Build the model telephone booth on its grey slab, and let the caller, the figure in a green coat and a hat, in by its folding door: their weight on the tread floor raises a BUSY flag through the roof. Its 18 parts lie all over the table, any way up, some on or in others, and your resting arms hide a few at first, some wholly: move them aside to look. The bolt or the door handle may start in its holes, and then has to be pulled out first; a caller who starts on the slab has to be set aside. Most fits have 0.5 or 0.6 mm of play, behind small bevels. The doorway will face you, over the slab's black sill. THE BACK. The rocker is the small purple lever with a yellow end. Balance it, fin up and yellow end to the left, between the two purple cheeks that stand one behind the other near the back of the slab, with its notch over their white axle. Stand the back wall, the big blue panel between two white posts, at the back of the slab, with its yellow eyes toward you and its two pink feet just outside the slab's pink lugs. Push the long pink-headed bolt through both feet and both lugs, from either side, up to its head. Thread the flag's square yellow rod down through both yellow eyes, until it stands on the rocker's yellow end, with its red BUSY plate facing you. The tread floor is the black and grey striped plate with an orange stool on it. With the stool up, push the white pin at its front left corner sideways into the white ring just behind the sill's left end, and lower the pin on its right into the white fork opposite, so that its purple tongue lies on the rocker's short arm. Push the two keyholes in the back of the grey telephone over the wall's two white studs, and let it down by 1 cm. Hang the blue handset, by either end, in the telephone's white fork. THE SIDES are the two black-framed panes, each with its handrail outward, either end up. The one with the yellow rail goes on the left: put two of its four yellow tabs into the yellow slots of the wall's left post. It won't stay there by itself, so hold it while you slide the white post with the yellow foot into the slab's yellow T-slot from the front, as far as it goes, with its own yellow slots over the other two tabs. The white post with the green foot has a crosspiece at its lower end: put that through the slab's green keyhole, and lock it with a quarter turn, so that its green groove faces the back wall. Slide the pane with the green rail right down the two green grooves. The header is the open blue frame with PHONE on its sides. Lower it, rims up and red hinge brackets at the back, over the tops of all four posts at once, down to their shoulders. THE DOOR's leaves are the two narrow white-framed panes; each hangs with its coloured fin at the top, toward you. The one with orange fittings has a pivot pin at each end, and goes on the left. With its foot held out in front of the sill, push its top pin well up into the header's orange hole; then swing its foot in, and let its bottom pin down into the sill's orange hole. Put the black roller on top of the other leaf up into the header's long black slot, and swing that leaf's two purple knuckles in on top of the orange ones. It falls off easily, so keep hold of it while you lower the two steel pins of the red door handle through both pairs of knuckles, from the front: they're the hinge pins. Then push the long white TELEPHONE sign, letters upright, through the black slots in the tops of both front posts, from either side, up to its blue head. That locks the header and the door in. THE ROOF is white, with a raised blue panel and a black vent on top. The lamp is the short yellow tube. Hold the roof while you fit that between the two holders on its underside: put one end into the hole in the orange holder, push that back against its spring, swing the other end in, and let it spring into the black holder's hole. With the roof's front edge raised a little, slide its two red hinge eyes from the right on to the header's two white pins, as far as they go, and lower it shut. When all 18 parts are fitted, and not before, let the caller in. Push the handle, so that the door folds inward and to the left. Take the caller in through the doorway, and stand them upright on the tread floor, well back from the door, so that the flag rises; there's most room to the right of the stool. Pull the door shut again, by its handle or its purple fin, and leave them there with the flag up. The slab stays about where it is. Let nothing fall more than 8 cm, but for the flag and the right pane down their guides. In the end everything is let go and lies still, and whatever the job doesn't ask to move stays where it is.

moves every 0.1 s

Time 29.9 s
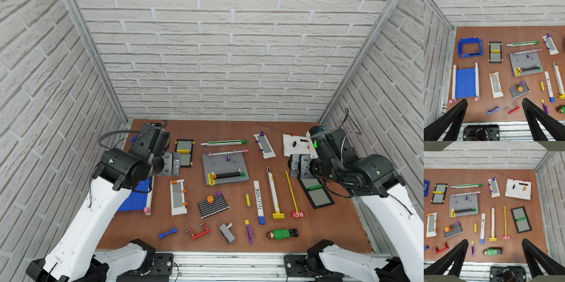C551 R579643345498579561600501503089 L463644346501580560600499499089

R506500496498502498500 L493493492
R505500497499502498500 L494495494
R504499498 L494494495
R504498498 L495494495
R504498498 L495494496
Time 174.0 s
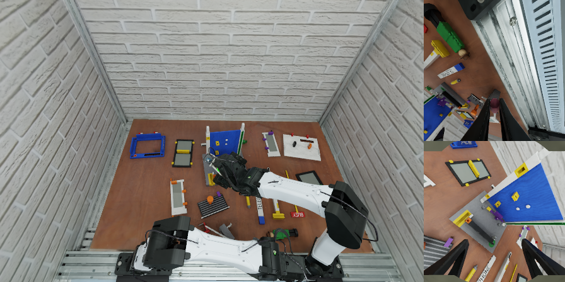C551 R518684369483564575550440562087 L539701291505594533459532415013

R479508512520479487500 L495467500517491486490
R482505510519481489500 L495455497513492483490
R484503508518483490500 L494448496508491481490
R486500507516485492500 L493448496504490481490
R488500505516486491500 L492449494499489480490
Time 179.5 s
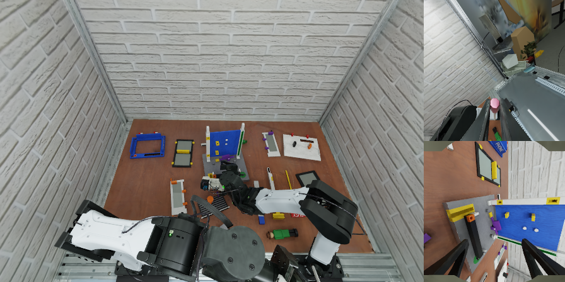C551 R515696369472547584503414550087 L550601254592519466461551423013

L487451499500505482490
L487453498500505483490
L486453499500505483490
L486454499500504484490
L486454499500504484490
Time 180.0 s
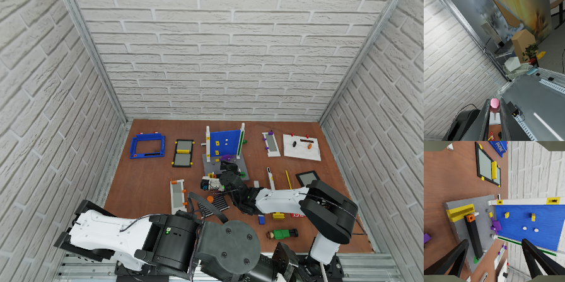C551 R515696369472547584503414550087 L549597254593514465463556426013

L485454499500504484490
L487459499499504485490
L487463499498504487490
L488466499498504488490
L488467499498504488490
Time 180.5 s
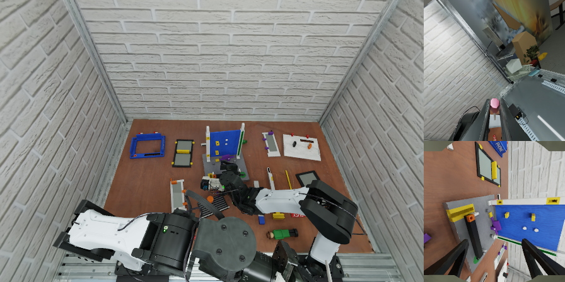C551 R515696369472547584503414550087 L549594254593512464464558427013

L488467499498503488490
L488467499498503488490
L489471499498503490490
L492478499498502493490
L496488500499501496490
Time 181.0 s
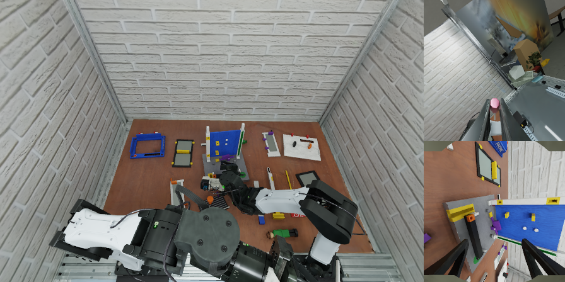C551 R515696369472547584503414550087 L546586253592501461469560426013

L500498499
L503505500
L503506500
L503506500
L503506500
L503506500
L503506500
L503505500
L503505500
L503505500
L502505500
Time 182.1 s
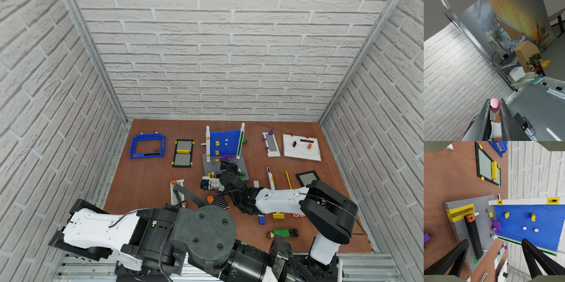C551 R515696369472547584503414550087 L545585253592500461469560426013

L502504500
L502503499
L502503499
L501502499
hold
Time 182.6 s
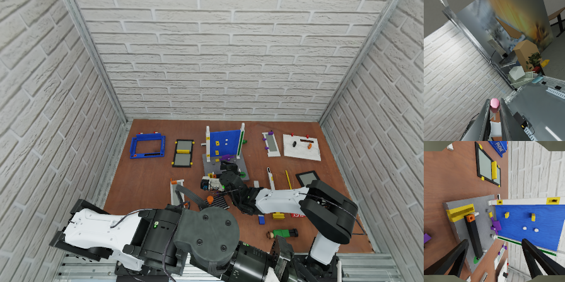C551 R515696369472547584503414550087 L546586253592501461468560427013

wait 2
L498495500501501498490
L497489501502501495490
L495484500503501493490
L494479501504501491490
L492475502505501489490
L491470502505502487490
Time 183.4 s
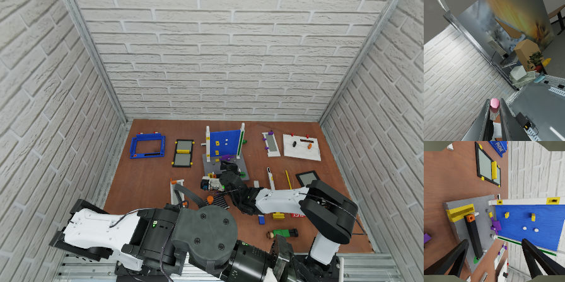C551 R515696369472547584503414550087 L545584253592500461470564429013

L491469502505502486490
L490468502505502486490
L489469501504502486490
L489469502504501486490
L489470503505501486490
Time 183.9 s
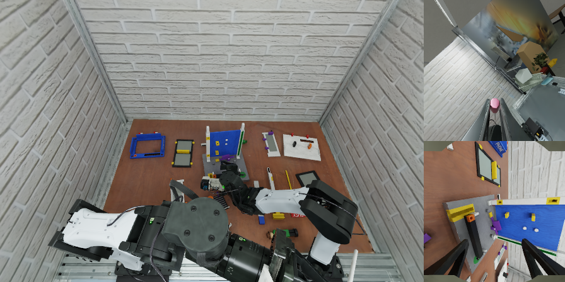C551 R515696369472547584503414550087 L544578254591492459476570433013

L488469504505501486490
L488467506505500486490
L488467508504499487490
L491470511503497488490
L494473514502496489490
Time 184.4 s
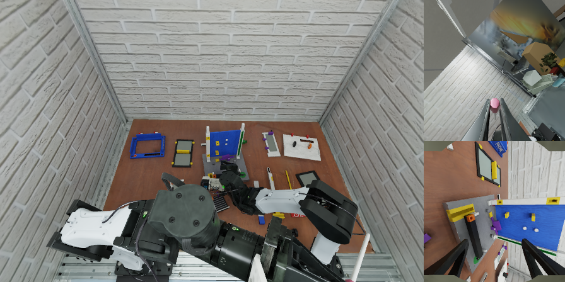C551 R515696369472547584503414550087 L542571257590484460485575436013

L498477517501495491490
L499478520500494492490
L500478522498493494490
L500479522496493495490
L499479524493492495490
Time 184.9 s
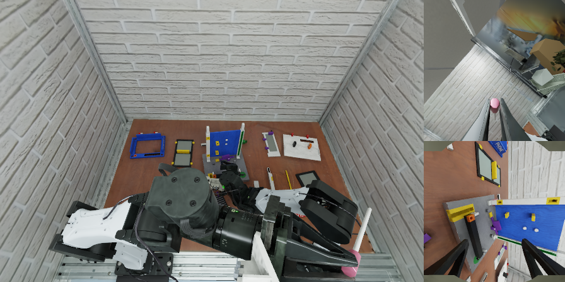C551 R515696369472547584503414550087 L543566264592479467494575434013

L500482528492491496490
L500481532491489496490
L499479535491487496490
L498479538492485495490
L496481541493483495490
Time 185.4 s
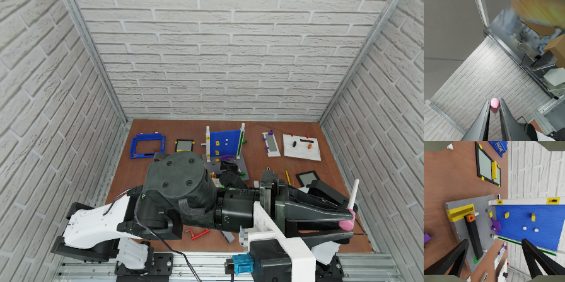C551 R515696369472547584503414550087 L544561276595475483505570429013

L496485544495480496490
L495487546496478497490
L493489547499475498490
L491493549502473499490
L488498548506472501490
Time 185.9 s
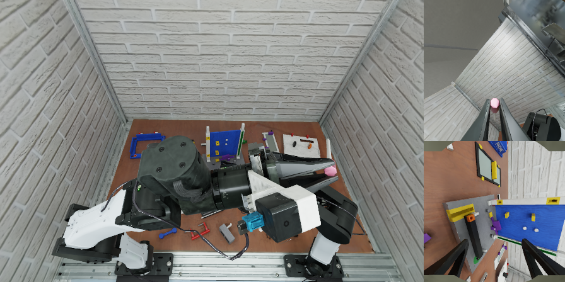C551 R515696369472547584503414550087 L543558292596472509526568432013

L487502547508471503490
L483503542510472505490
L479503538511474506490
L476503532513477507490
L473502527514481507490
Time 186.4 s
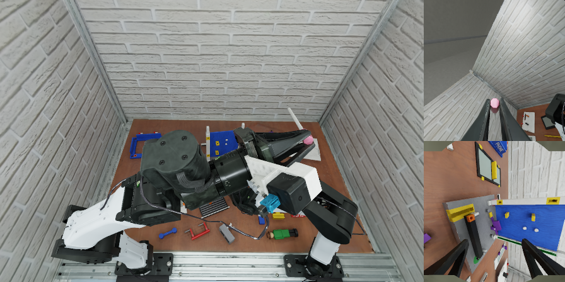C551 R515696369472547584503414550087 L539560305591476534539578450013

L481510522516489510490
L490518519517496513490
L500527520515500515490
L508533518513503516490
L508525509509504512490
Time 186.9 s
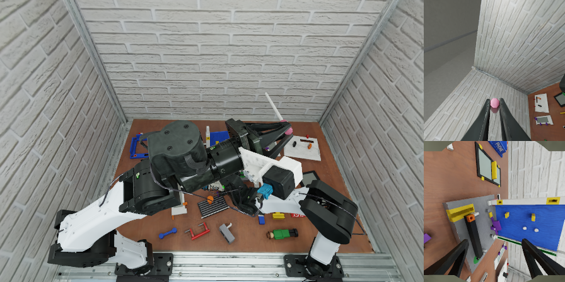C551 R515696369472547584503414550087 L538569317591485539529590467013

L498514513510500509490
L489505520513496506490
L483499527517493506490
L481493525519492505490
L479484518520494504490
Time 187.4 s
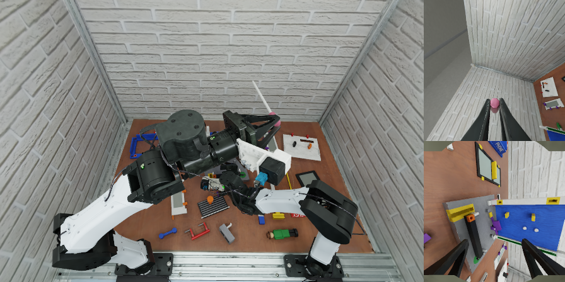C551 R515696369472547584503414550087 L535574328589490545519596482013

L479481516519495503490
L473479520513493499490
L468476523507491496490
L466475523503491493490
L465476520496492489490
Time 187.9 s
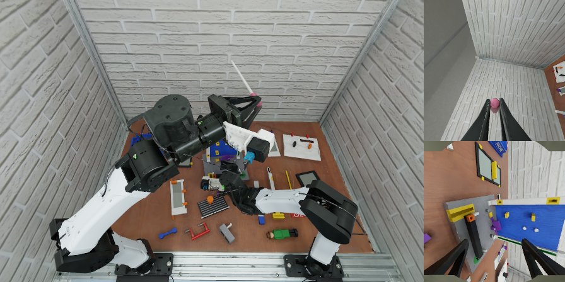C551 R515696369472547584503414550087 L527572341582488556519598493013

L466482517488493486490
L470488514482495484490
L472493511478497484490
L482504506475503489490
L492514501474508494490
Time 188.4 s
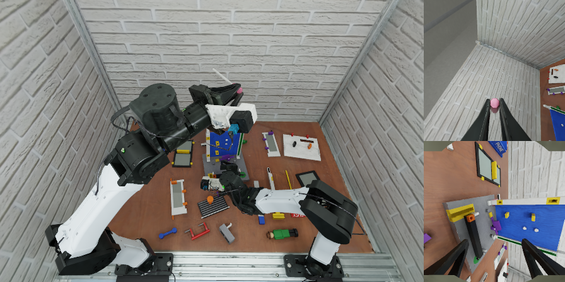C551 R515696369472547584503414550087 L517572348576491564532591474013

L507527498477514502490
L519540497479518509490
L510537510484511511490
L495527520489503510490
L480513526493496508490
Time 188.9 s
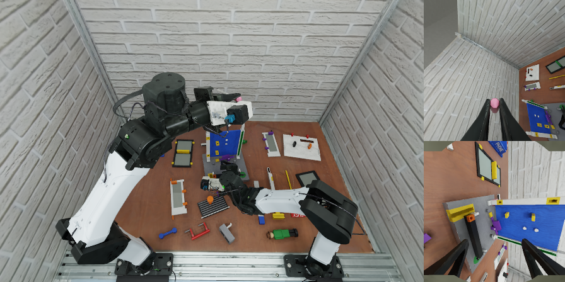C551 R515696369472547584503414550087 L519583354582510557522585453013

L471497523497491502490
L468488519499489498490
L469487516499488495490
L466483517497485491490
L462480517496483488490
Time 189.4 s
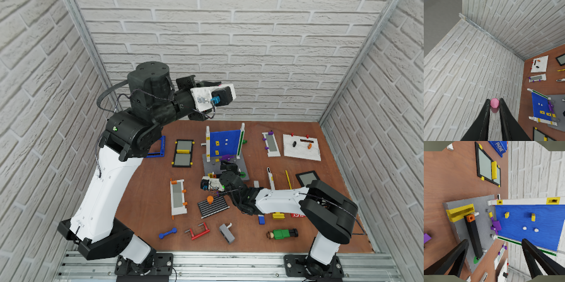C551 R515696369472547584503414550087 L507581364572512569531583454013

L468481512496486488490
L467482511495485486490
L465483510493484483490
L461482509493482480490
L460480506493482478490
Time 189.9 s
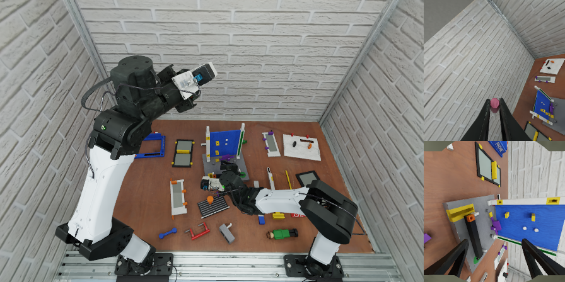C551 R515696369472547584503414550087 L495578370558509581553572455013

L470482500496487482490
L473483497496488483490
L475484496497488483490
L475486496497488484490
L479487496498490487490
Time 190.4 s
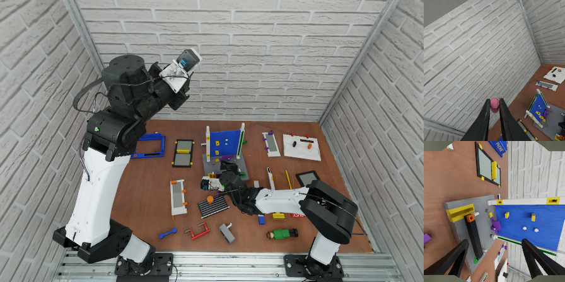C551 R515696369472547584503414550087 L487576372547507588570558459013

L481490496498492489490
L484494497498493490490
L484496497497493491490
L485497496497493491490
L485498496496492491490
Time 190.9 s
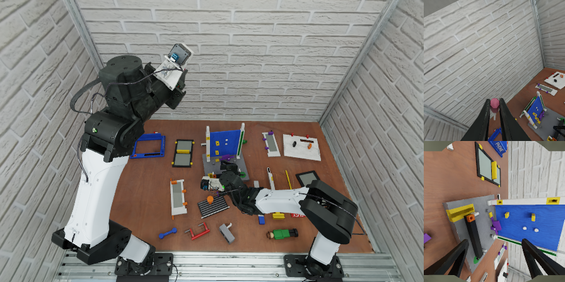C551 R515696369472547584503414550087 L484576373541507591578549461013

L486498496497493492490
L488497496498494494490
L491495495500496496490
L492495494501497497490
L493494494501498498490
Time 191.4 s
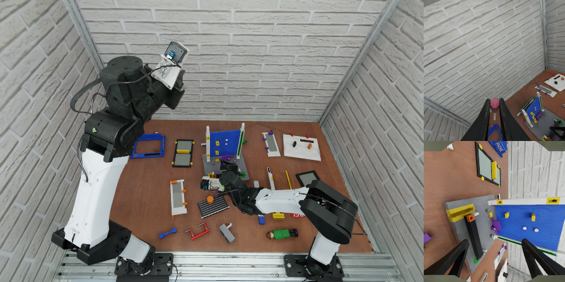C551 R515696369472547584503414550087 L482577374537509593582544463013

L494494493
L494493493
L494492493
L495493494
L497494496
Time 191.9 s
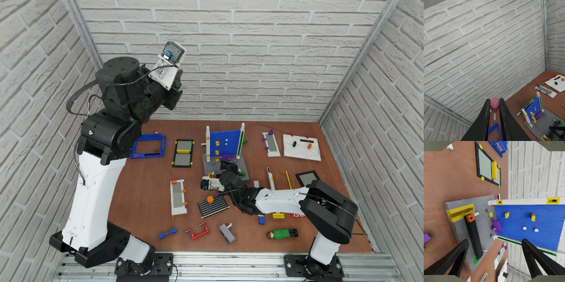C551 R515696369472547584503414550087 L480576372536508593583543465013

L499497499
hold
L501502502
L501502502
L501502502
L501502502
L501502502
L501502502
L501502502
L501502502
L501502502
L501502502
L501501502
L501501502
L501501502
hold
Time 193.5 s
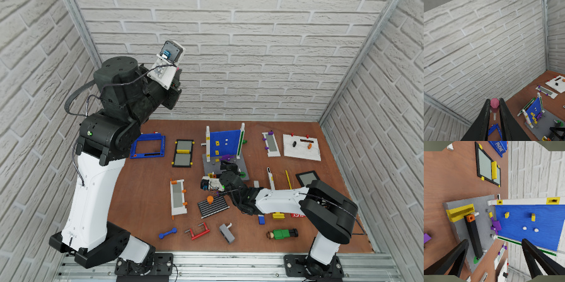C551 R515696369472547584503414550087 L480576372535507593583543465013

hold
hold
L494507503496496494490
L488515507491491489490
L480522512487487485490
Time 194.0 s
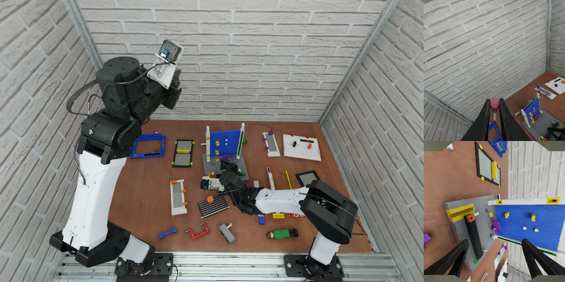C551 R515696369472547584503414550087 L479578374532509594587537467013

L474526514486484482490
L470527515486481481490
L468530516486480481490
L465526513488480480490
L463526514489479480490
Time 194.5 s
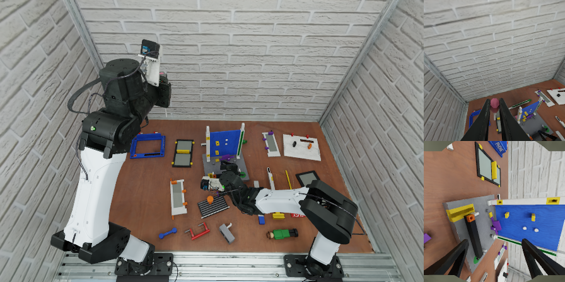C551 R515696369472547584503414550087 L467586379513519597598513484013

L467530513489480479490
L472531512489481479490
L488539515487486479490
L501542517486491479490
L508539515488495483490
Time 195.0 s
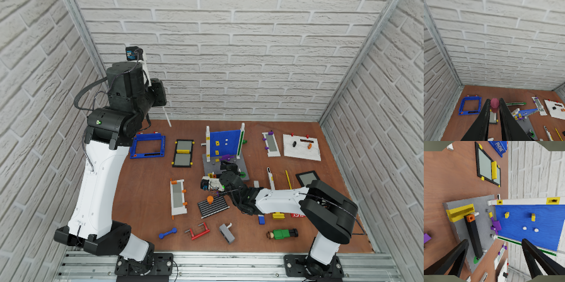C551 R515696369472547584503414550087 L460596384501530595599487503013

L514541514487497484490
L520541512487500484490
L523539511487502484490
L526543512486503485490
L529546511485503486490
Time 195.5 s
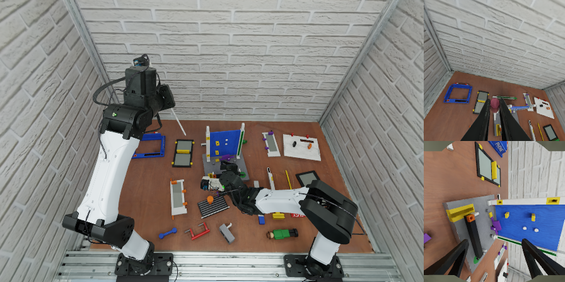C551 R515696369472547584503414550087 L465610390505543590595471509013

L530548510484503486490
L523538507488502490490
L520538506488501492490
L519540505487501493490
L522546507486501493490
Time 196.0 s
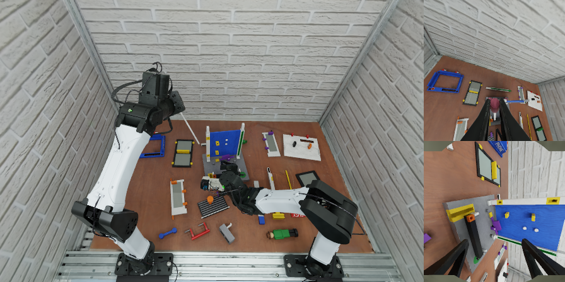C551 R515696369472547584503414550087 L472623394512555583591461513013

L518541505488501495490
L517544505487501496490
L516543505488500497490
L516547505487500498490
L514540504490500499490
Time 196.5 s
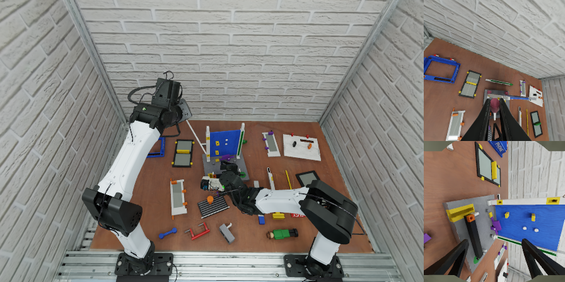C551 R515696369472547584503414550087 L475637396513565575589460519013

L513541504490500499490
L512541503490500500490
L513545504490500500490
L511551504489500502490
L509554503488500503490
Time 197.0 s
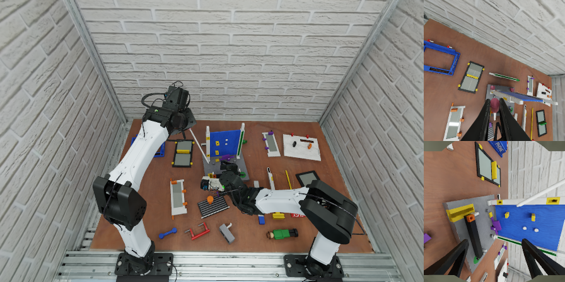C551 R515696369472547584503414550087 L478654398511576564590464527013

L507540502492500502490
L503537502493499502490
L499538502493498503490
L491543503493496504490
L483549504492494506490
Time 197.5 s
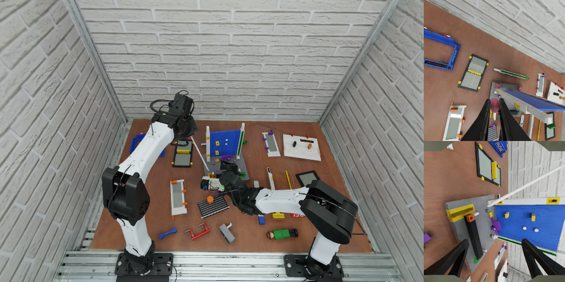C551 R515696369472547584503414550087 L478668399509582557590469531013

L486537502494495505490
L474522506497492504490
L465511508500489502490
L461509507500488502490
L458513508500483500490
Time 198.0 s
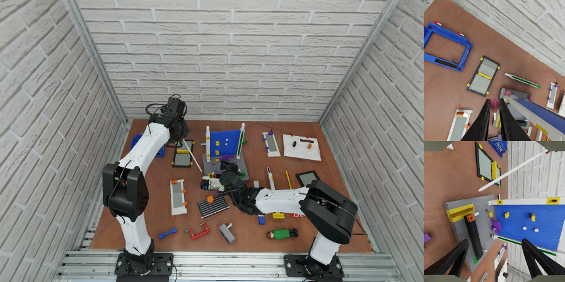C551 R515696369472547584503414550087 L469675401502584555587472540013

L460513509501480497490
L467516511502478495490
L471519512502478494490
L478520511502479493490
L481519510501481492490
